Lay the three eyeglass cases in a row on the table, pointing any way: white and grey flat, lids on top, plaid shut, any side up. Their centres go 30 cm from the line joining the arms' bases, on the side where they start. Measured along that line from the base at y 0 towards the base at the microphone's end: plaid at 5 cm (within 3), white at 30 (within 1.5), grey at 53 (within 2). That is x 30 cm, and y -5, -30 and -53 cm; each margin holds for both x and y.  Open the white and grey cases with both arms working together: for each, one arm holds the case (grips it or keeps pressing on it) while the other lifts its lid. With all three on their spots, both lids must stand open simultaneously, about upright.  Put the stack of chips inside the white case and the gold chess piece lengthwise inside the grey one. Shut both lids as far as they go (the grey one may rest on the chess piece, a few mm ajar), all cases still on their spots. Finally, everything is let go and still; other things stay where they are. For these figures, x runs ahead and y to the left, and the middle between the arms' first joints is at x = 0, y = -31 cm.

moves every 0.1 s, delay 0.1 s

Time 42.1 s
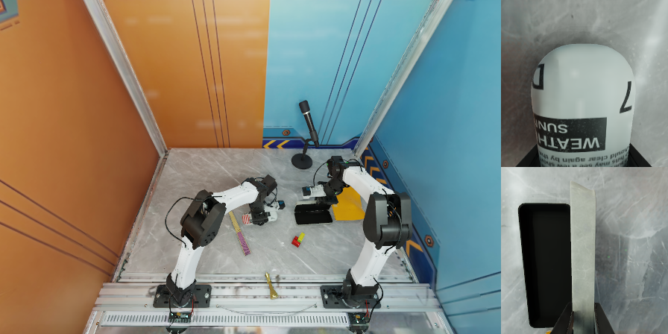C549 R574704370474596502491496600016 L511718357511599501509500400058

R498500498 L511499500500514491500
R498499498 L510499500500508492500
R499500498 L509501498499506492500
R500500498 L509501497499504493500
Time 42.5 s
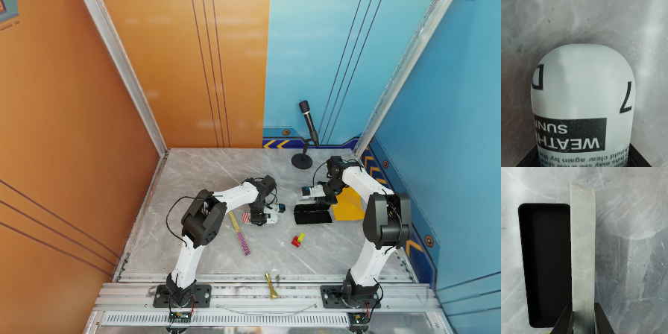C549 R573704370474596502492496600016 L511719358512599501501501400058

R501500498 L509501497499504493500
R501500498 L509500497499503494500
L509500497499503494500
L509500497499503494500
L509500497499503494500
L509500497499503494500
